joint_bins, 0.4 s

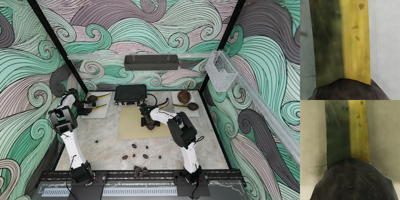R joints 38 117 82 -44 9 37, 352 -66 37, 26 0 -97, -1 -100 0, 91. L joints 22 140 120 -60 6 97, 486 476 34, 21 -4 -98, -95 -24 -19, 69. Camera -128 -67 880, 65 0 -76, -1 -100 -1

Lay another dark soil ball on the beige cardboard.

128 128 129 127 128 128 255 128 129 129 128 128 129 163
